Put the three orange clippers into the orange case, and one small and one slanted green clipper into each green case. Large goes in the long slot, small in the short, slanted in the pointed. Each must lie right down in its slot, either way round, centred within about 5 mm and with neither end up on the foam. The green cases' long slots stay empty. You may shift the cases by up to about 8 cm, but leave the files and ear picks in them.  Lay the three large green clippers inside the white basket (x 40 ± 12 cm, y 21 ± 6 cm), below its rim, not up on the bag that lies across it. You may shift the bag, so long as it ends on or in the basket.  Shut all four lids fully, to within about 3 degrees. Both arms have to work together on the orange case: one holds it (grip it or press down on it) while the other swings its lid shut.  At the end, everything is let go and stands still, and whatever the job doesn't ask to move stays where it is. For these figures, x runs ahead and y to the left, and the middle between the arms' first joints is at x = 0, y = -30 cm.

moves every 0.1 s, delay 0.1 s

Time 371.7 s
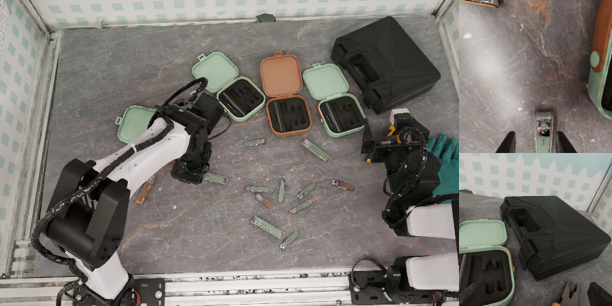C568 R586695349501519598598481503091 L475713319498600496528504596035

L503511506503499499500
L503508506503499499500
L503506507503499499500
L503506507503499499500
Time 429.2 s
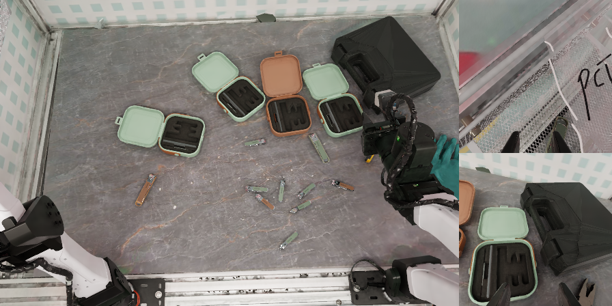C568 R576692350494545589597481516041 L374622337437565543566515574028

R483523484466499497500 L505472496508503507500
R483524483466499496500 L512460491513507508500
R483522482466499496500 L519451486518510508500
R489518482474500497500 L516458488515509506500
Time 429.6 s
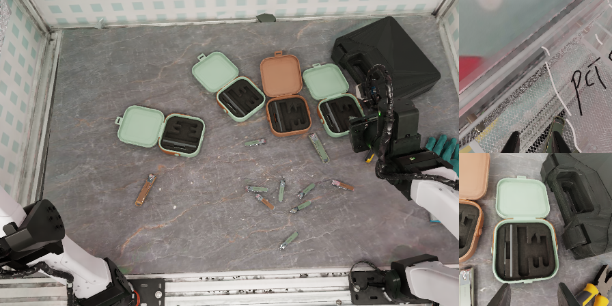C568 R569695349493568573595483525041 L376618336437562547567513573028

R490516482476500497500 L522462489516512505500
R489514482475500497500 L528471493515515503500
R489510487479499497500 L525481496511514502500
R488508488480499497500 L532478497510515503500
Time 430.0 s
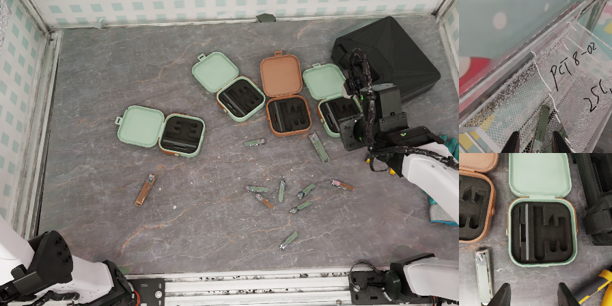C568 R565698347494581558595486529041 L382610332441554560573506568028

R488509484479499498500 L538480500508516503500
R486508485479498498500 L540488502505517503500
R485507485478498498500 L542493500503517502500
R485507483477498498500 L542496498501517502500
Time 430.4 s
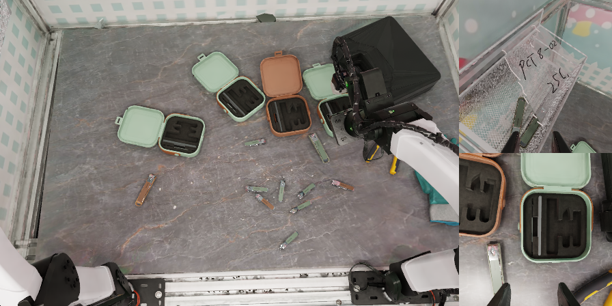C568 R561699347496591542594489533041 L395606331452550572584501555028

R486507483477498498500 L541497497501516502500
R486508482476498498500 L534512496496515502500
R486508480475498498500 L527527494491514502500
R488507480477498498500 L520531495490512503500
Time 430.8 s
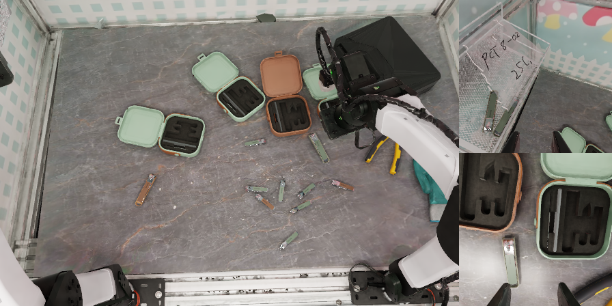C568 R556700347497597526593493537041 L407608331464551578591502541028

R491507479478498498500 L512535497489511503500
R494507479480498498500 L505537497488509504500
R495506481481498498500 L501537497489508504500
R496506482485498498500 L497538496490507503500
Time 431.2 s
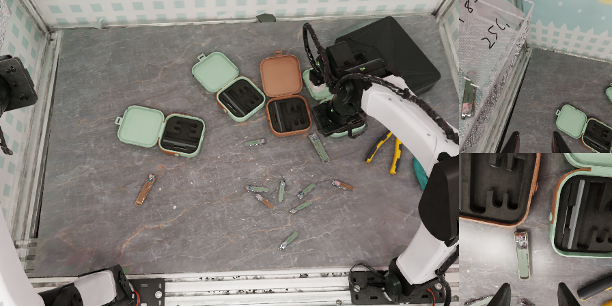C568 R552701346498599511592498539041 L411621330472562573595507531028

R498505483488498498500 L493537495491506503500
R499504484491498499500 L492533496493506503500
R499503487493499499500 L493531496494506503500
R499502489494499499500 L493532495494506502500
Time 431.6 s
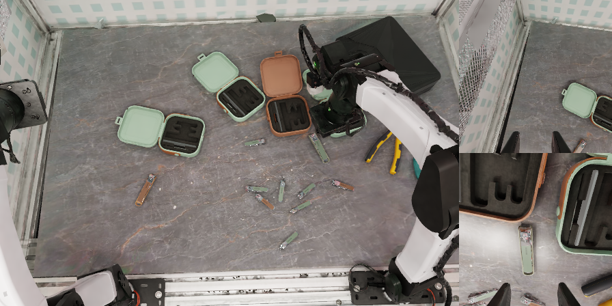C568 R552702344498600505592499540041 L409635328475572564596510526028

R499502489494499499500 L494530495494506502500
R499502489494499499500 L494531493495506502500
R499502490494499499500 L495532492495506501500
R499502492495499499500 L496530491495506501500
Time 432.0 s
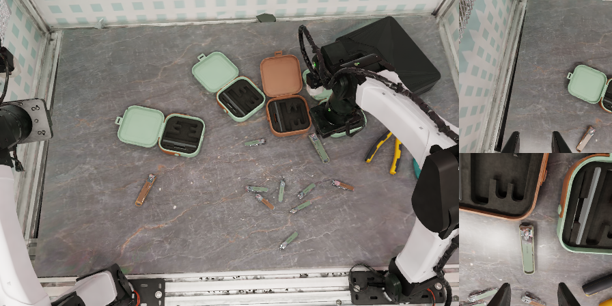C568 R552702343499600503592500540041 L407649325479580555597511521028

R499501494496499499500 L497530491496506501500
R500500496 L498532490495506500500
L498530489496506500500
L498530488496506499500
